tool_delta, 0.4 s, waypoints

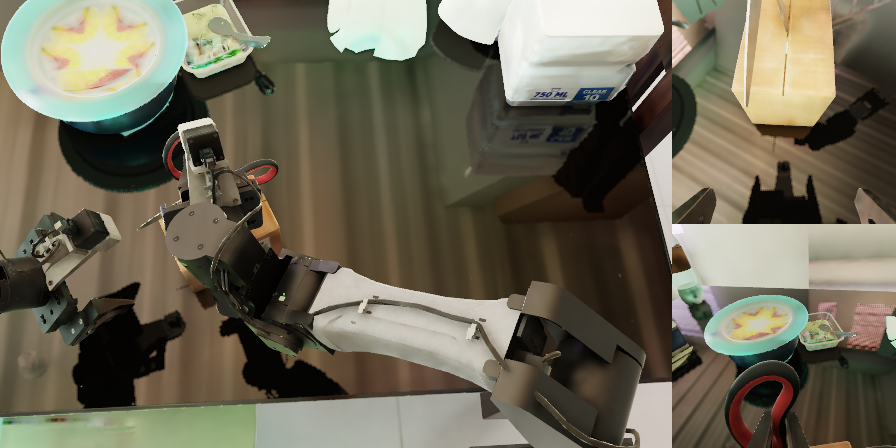R -136 651 343, -37 26 89, 93 12 35, 9. L -251 758 248, 61 70 36, 51 -1 -86, 92. Camera 858, 3 92 39, 100 -4 0

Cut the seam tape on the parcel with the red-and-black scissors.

R471511502476494494491 L500500500500500500501
